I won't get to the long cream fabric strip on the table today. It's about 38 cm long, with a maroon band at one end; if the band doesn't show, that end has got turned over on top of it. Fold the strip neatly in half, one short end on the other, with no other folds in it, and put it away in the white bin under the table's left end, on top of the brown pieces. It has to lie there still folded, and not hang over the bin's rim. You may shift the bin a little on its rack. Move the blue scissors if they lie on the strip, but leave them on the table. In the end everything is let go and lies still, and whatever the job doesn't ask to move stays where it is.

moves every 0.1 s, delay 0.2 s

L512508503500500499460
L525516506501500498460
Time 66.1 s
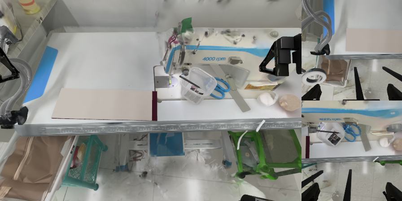C559 R570567310499589545600501501093 L422568303499591542600501502093

L535521508501500498461
L536519510503498498481
L533515512505496498490
L531516513506495498500
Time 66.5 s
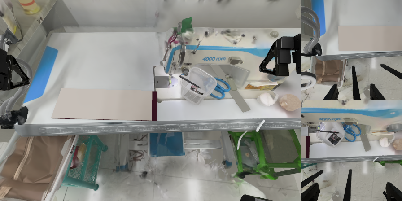C559 R570567310499589545600501501093 L431574304502592540600499497041

L531516513506494497500
L532516514506494497500
L532515515506494497500
L532515515506494497500
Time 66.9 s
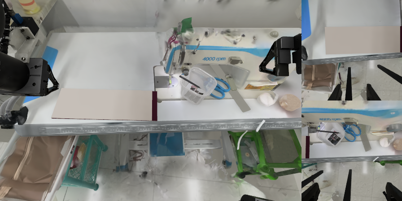C559 R570567310499589545600501501093 L443582307505591540600497496036

L532517516505495497500
L533520516504495497500
L533522517504495497500
L534522517504495497500
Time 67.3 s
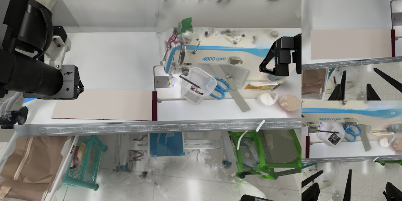C559 R570567310499589545600501501093 L455588309507590543600494496036

L534521517504495497500
L534520517504495497500
L535521517504495497500
L534521516504495497500
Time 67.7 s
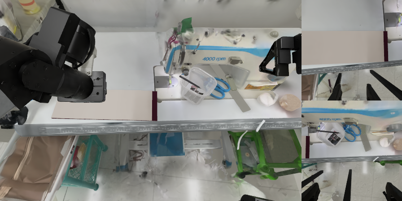C559 R570567310499589545600501501093 L469597313509589544600492495036

L535522516504496497500
L535522516504496497500
L535522516504496498500
L535522516504496497500
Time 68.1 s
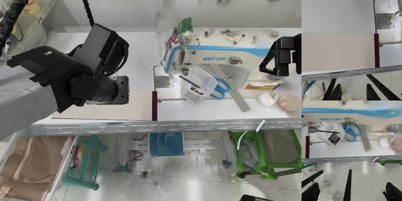C559 R570567310499589545600501501093 L479604316511588546599489496036

L535522515504496497500
L531518515504496497500
L531519515504497497500
L532519515505497497500
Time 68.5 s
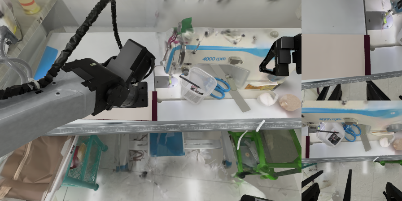C559 R570567310499589545600501501093 L491613319513588546599488496036

L533518516505497497500
L525509514505497497500
L520507513505497497500
L515507512505497498500
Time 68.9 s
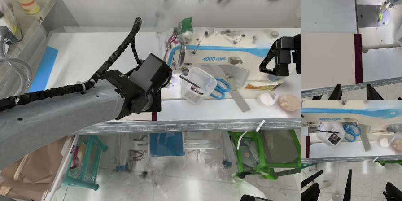C559 R570567310499589545600501501093 L500622320514588546599487496036

L514511510504497499500
L513513507503498499500
L511510507502498499500
L509507507503498500500
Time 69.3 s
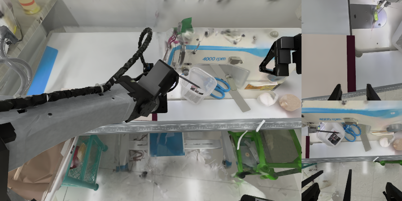C559 R570567310499589545600501501093 L505626322515586548599485496036

L507507506502498500500
L507507505
L506506505
L506506505502498500500
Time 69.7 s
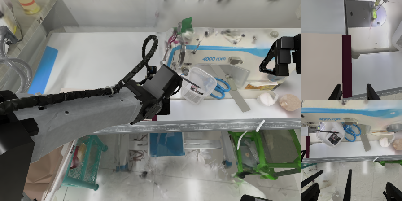C559 R570567310499589545600501501093 L507630322515586548599485496036

L505505504
L504503504
L502502504
L501501504
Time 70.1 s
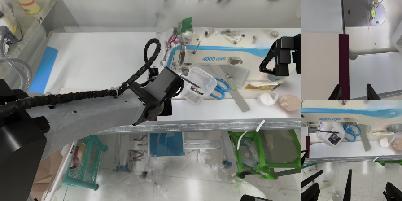C559 R570567310499589545600501501093 L508631323516586549599484496036

L500501504
L500501503
L500501503
L501499503
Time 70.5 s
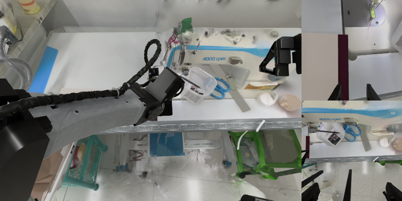C559 R570567310499589545600501501093 L509632323516586549599484497036

L501498502
L501498501
hold
hold
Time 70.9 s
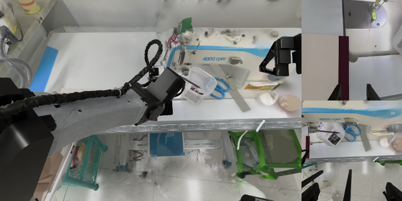C559 R570567310499589545600501501093 L509632324514585550599485498036

hold
L500511498
L500522496
L498533494
L495542491
L495531493
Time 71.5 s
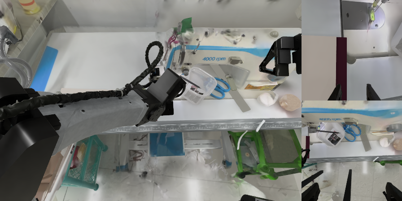C559 R570567310499589545600501501093 L510634324515585551599484497036

L498516496
L495515493
L494516491496500502500
L493516490496500503500
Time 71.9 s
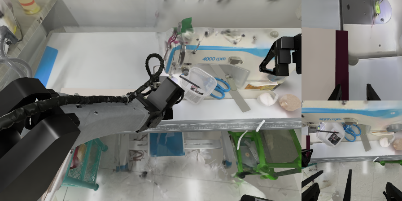C559 R570567310499589545600501501093 L510639324516583553598483497036

L493516490496500503500
L493516490496501503463
L493515490495501503463
L495514491495501502485
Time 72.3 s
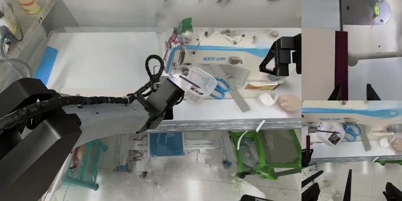C559 R570567310499589545600501501093 L510639324515582555599483498026

L495512491495501502491
L495512491495501502491
L495512491495501502491
L493496491495501495491
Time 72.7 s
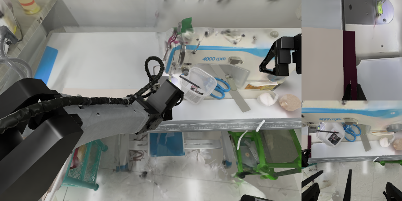C559 R570567310499589545600501501093 L509640324515582555599483498009

L490480491494502488491
L490465490494502481491
L490451493496502477491
L493441498499501474491
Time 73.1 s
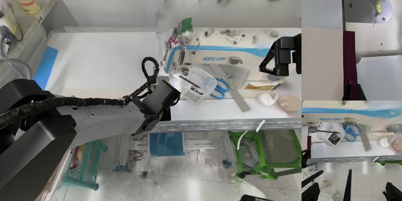C559 R570567310499589545600501501093 L508639322520583552597478498009

L498431503502501472491
L503443505503501478491
L507458505504501485491
L508473503504502491491
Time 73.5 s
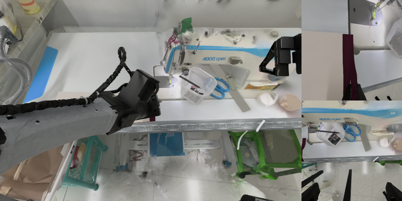C559 R570567310499589545600501501093 L503626321538579548590456501009

L506478504504501494491
L505478505505501494491
L505477506505501495491
L505478506505500495491
